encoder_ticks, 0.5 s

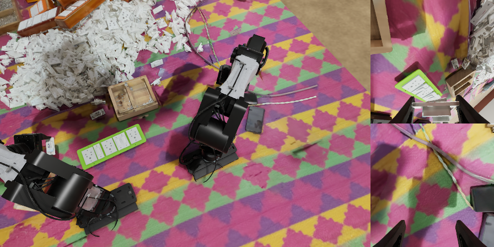R joints -52 70 51 -54 -15 -11, 189 -372 123, 38 -6 -92, -59 -78 -19, 66. L joints 42 78 59 -70 32 -23, 223 282 142, 36 -37 -85, 80 -34 49, 55. Camera -197 4 864, 38 -19 -91, -45 -90 1
1452,2844,2627,1435,1876,1922,66,2528,2930,2715,1255,2407,1790,55

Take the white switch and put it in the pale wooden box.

1408,3064,2799,1341,2011,1802,67,2616,2998,2768,1286,2281,1926,43
